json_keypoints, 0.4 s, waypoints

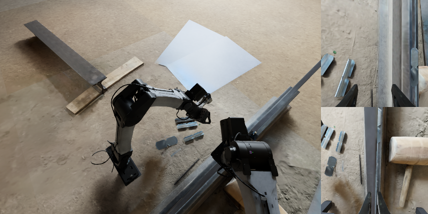R 303 14 317, 32 4 -95, 8 -100 -1, 10. L 444 219 173, 48 -44 -76, 6 -85 53, 52. Camera 12 16 902, 34 46 -82, 81 -59 0
{"right": {"points": [264.7, 9.5, 430.3, 301.6, 29.2, 316.8, 303.9, -1.2, 316.4]}, "left": {"points": [386.2, 272.0, 264.2, 446.3, 188.9, 192.2, 441.7, 249.8, 154.1]}}

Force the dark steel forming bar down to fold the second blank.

{"right": {"points": [258.7, 23.4, 398.2, 291.6, 38.2, 282.8, 293.1, 7.8, 283.3]}, "left": {"points": [379.0, 274.9, 271.9, 438.2, 189.2, 202.6, 435.4, 248.3, 163.4]}}
